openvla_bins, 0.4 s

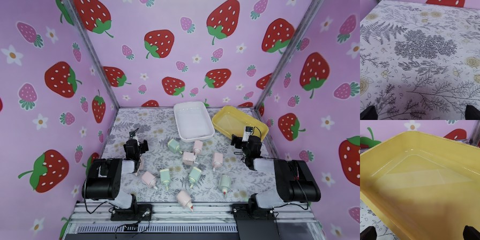R 386 107 929, 6 -44 90, 99 12 -1, 90. L -275 148 944, -17 -34 93, 98 -16 12, 90. Camera 889, -1 -64 -77

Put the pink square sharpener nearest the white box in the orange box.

99 132 119 111 129 131 255 128 128 128 128 128 128 255
